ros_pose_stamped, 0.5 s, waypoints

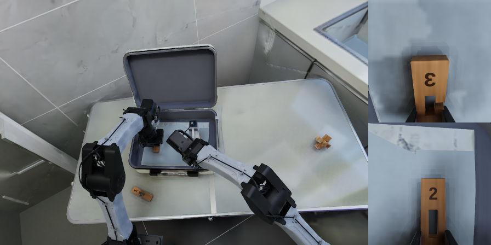R 389 97 30, 54 1 -84, 5 -100 2, 24. L 391 277 35, 0 0 -100, 3 -100 0, 25. Camera 18 -3 874, 50 17 -85, 9 -99 -14
right_pose: {position: {x: 0.3886, y: 0.0966, z: 0.0301}, orientation: {x: 0.959, y: 0.024, z: 0.284, w: 0.002}}
right_gripper: {position: 0.0243}
left_pose: {position: {x: 0.3906, y: 0.2769, z: 0.0347}, orientation: {x: 1.000, y: 0.016, z: -0.002, w: 0.000}}
left_gripper: {position: 0.0246}

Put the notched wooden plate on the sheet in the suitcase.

right_pose: {position: {x: 0.3905, y: 0.0957, z: 0.0331}, orientation: {x: 0.957, y: 0.021, z: 0.289, w: 0.002}}
right_gripper: {position: 0.0152}
left_pose: {position: {x: 0.3905, y: 0.2769, z: 0.0345}, orientation: {x: 1.000, y: 0.016, z: -0.002, w: 0.000}}
left_gripper: {position: 0.0153}
